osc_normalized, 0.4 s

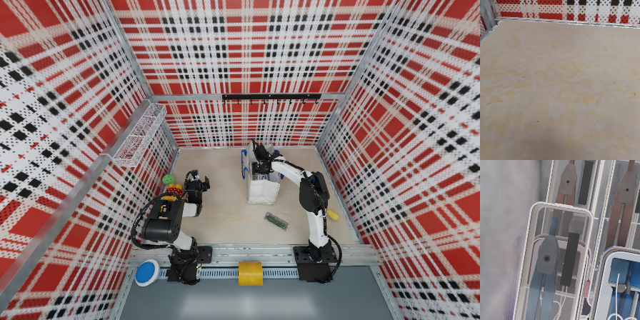R 443 -47 110, 38 19 -91, 12 -98 -15, 55. L 388 321 108, 93 19 -32, 19 -98 -3, 91. Camera -122 58 895, 64 0 -77, 0 -100 -1

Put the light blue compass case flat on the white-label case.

[0.001, 0.001, 0.001, -0.002, -0.003, -0.006, -0.20, 0.000, 0.000, 0.000, 0.000, 0.000, 0.000, -1.00]
